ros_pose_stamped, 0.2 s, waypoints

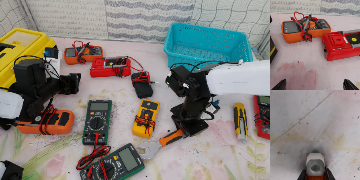R 233 -144 16, -1 0 -100, -85 -52 1, 26. L 382 273 91, 91 -10 -41, -8 -99 7, 80. Camera -71 -1 560, 66 4 -75, 8 -100 1
right_pose: {position: {x: 0.2333, y: -0.1440, z: 0.0159}, orientation: {x: 0.873, y: -0.488, z: -0.004, w: 0.004}}
right_gripper: {position: 0.0257}
left_pose: {position: {x: 0.3818, y: 0.2727, z: 0.0908}, orientation: {x: 0.841, y: -0.012, z: 0.539, w: 0.052}}
left_gripper: {position: 0.0800}

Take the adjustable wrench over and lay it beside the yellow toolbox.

right_pose: {position: {x: 0.2323, y: -0.1447, z: 0.0568}, orientation: {x: 0.873, y: -0.488, z: -0.005, w: 0.006}}
right_gripper: {position: 0.0000}
left_pose: {position: {x: 0.3733, y: 0.2566, z: 0.1270}, orientation: {x: 0.842, y: -0.065, z: 0.536, w: 0.025}}
left_gripper: {position: 0.0646}
